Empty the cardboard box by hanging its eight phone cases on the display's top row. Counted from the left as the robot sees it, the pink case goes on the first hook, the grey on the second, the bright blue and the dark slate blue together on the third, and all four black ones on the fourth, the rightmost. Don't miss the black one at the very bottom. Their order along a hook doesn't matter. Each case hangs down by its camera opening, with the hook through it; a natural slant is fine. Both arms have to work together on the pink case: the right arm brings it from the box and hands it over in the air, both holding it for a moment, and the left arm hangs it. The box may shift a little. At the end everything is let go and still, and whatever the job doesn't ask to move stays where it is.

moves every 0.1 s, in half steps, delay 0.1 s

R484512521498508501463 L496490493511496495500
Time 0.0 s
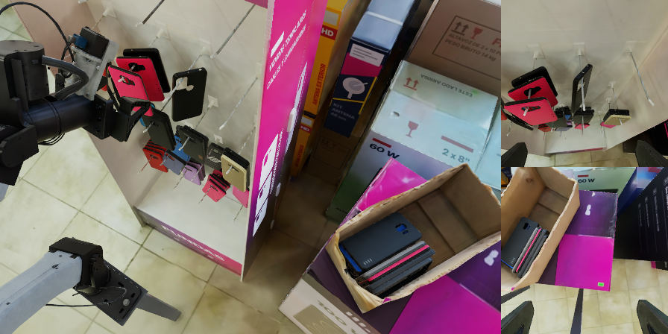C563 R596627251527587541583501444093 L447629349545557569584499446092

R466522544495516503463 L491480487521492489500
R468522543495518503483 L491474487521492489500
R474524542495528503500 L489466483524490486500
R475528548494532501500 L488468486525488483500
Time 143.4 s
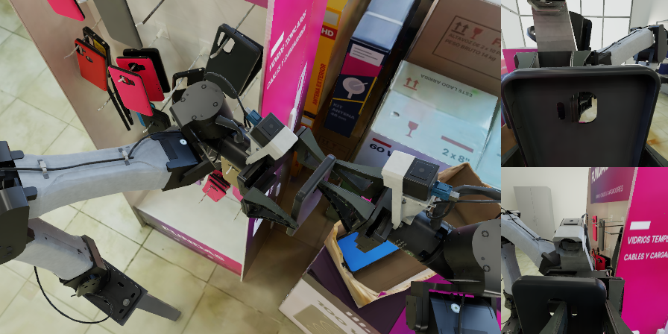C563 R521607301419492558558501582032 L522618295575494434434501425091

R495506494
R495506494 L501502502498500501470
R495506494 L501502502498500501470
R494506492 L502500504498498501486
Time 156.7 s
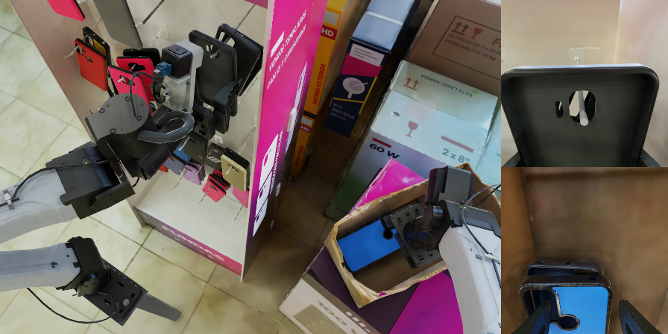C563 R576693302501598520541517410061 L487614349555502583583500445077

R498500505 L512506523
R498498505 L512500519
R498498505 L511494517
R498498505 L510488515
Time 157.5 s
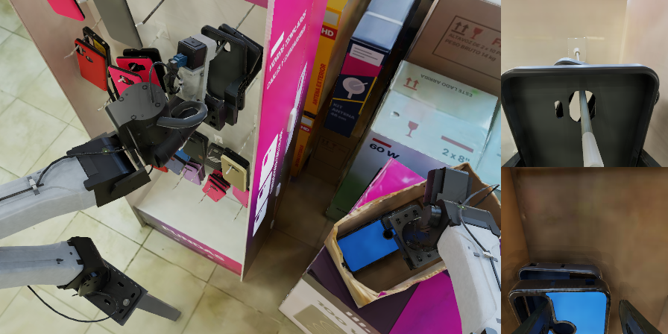C563 R576695302501598518540516410061 L491618355555504583583501445077

R501492506 L503484505
R501492506503500501495 L500484504
R501492506502500499495 L500484504
R501492506502500499494 L500484504
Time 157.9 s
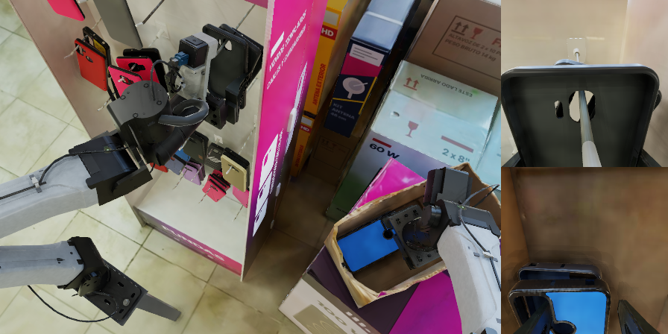C563 R576695302501598518540516410058 L491618356556504583583501444077

R501492506502500499494 L500484504
R502492508502502499494 L500484504
R502492508502500499494 L501486502
R501494506502500499494 L500488500
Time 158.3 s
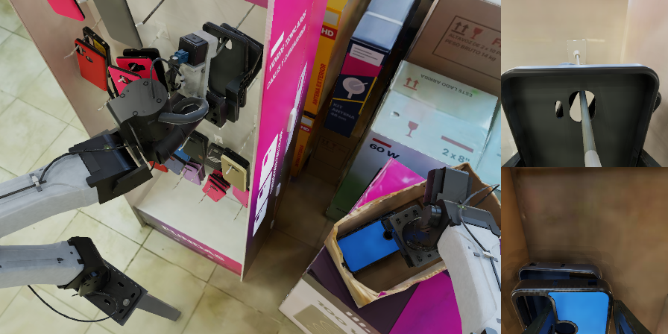C563 R576695302501598518540516410050 L491617356556504583583500444077

R503494505502500499494 L500492500
R503494505502500499494 L500496500
R503494505502500499494
R501494506502500499495
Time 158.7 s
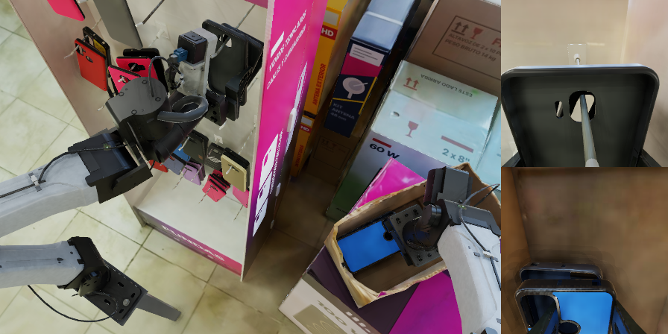C563 R576694302501598518540516410045 L491616356556503583583500444077

R501494506502500499507
R503494505
R503494505
R503494505
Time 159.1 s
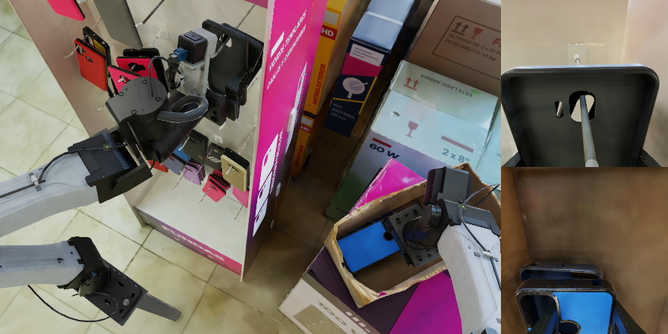C563 R576694302501598518540516410045 L491616356556503583583500444077

R501494506
R501494506
R501494506
R503494505
R503494505
R503494505
R501494506
R501494506
R503494505
R502496504
R503480505 L500500500500500500514
R504466504498500501500 L500500500500500500512
R515446504497500499500 L500500500500500500508
R523438506498500496500
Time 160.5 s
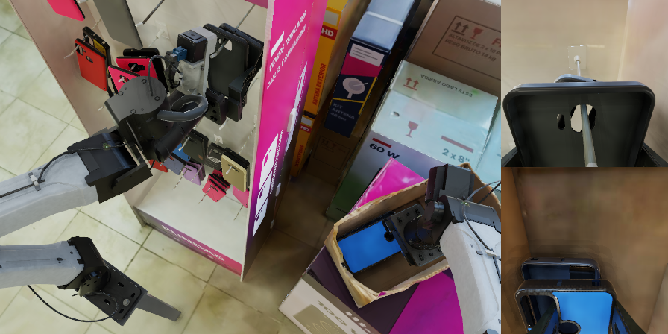C563 R576691301500599515540514410045 L491616356556503583583500444088

R535434498496500491500
R546432493494500487500
R546424497495500480500 L494504487
R542418504496500475500 L486506476
